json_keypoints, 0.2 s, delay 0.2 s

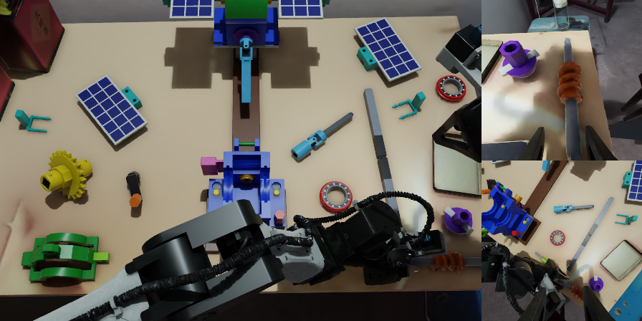R 301 -280 306, 29 38 -88, 57 -81 -16, 36. L 199 -297 32, 3 -83 -56, -100 -1 -4, 41. Camera 12 -7 856, 41 0 -91, -1 -100 -1
{"right": {"points": [266.8, -324.8, 412.1, 285.4, -256.8, 311.0, 317.4, -302.3, 302.0]}, "left": {"points": [195.4, -197.7, 98.5, 168.6, -297.8, 30.7, 230.0, -297.1, 33.2]}}

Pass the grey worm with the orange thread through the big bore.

{"right": {"points": [266.9, -324.6, 412.3, 285.6, -256.8, 311.1, 317.3, -301.9, 302.2]}, "left": {"points": [192.4, -196.0, 94.9, 163.5, -293.9, 24.7, 225.3, -293.7, 26.1]}}
